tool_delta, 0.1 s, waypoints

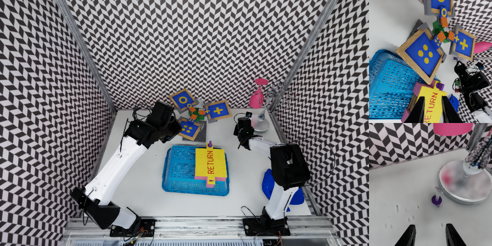R 349 812 614, 30 56 78, 94 -3 -34, 39. L -39 584 437, 37 73 58, 74 -61 29, 24. Camera 905, -1 78 63, 100 1 0

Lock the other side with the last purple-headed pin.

R515504512500506503501 L500501499500500500499
